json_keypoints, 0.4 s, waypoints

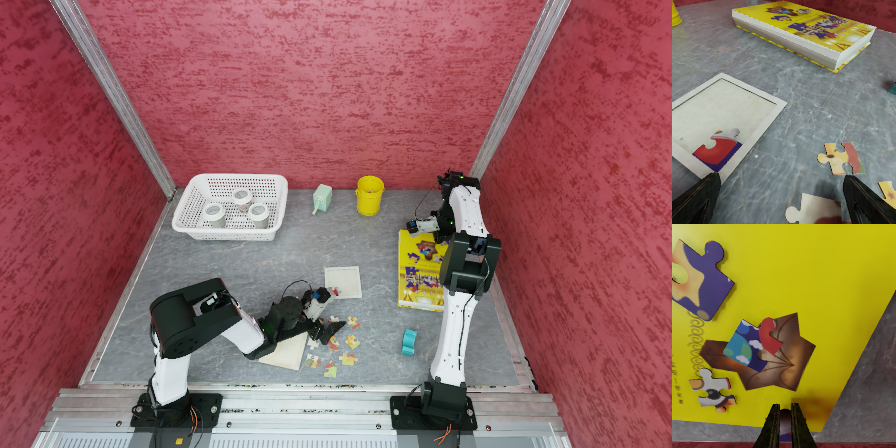R 474 -399 64, 3 -2 -100, 100 6 3, 8. L 248 -63 19, 48 -77 -41, -83 -55 5, 93. Camera -118 -66 866, 63 0 -78, 1 -100 1
{"right": {"points": [470.6, -396.8, 183.5, 460.5, -399.9, 63.2, 487.9, -398.2, 64.0]}, "left": {"points": [189.5, 29.3, 68.6, 200.4, -94.5, 22.4, 294.6, -32.4, 16.2]}}

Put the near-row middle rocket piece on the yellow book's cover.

{"right": {"points": [470.1, -399.2, 169.7, 446.8, -400.8, 50.1, 489.2, -398.1, 49.3]}, "left": {"points": [189.0, 30.5, 63.0, 198.7, -92.3, 13.7, 292.8, -29.9, 6.7]}}
